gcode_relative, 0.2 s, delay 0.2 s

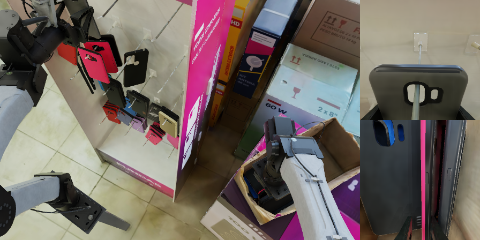R 330 -151 71, 1 -14 -99, -50 -86 12, 22. L 374 462 346, 99 12 -2, 12 -99 1, 77. Camera 65 -33 809, 37 24 -90, 54 -84 0

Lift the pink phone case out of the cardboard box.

T1 G91 G1 X0.0 Y0.0 Z0.0 A0.0 B0.0 C0.0 S21.1
T2 G91 G1 X1.2 Y0.0 Z-0.4 A0.0 B0.0 C0.0 S61.4
